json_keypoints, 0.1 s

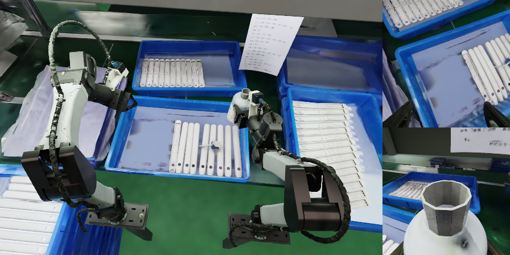R 399 -171 226, 93 34 -12, 34 -94 -1, 69. L 341 257 262, 47 -37 -80, -41 -90 17, 85. Camera -130 -13 874, 53 3 -85, 9 -100 2
{"right": {"points": [287.6, -212.4, 240.1, 384.2, -129.6, 226.1, 414.7, -213.3, 225.4]}, "left": {"points": [285.0, 300.7, 358.3, 320.0, 209.4, 271.0, 362.9, 303.7, 253.0]}}

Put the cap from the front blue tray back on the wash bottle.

{"right": {"points": [278.1, -192.1, 238.5, 369.7, -112.4, 222.2, 393.7, -155.1, 221.7]}, "left": {"points": [296.8, 299.2, 332.4, 322.5, 192.8, 258.2, 383.2, 282.9, 233.6]}}
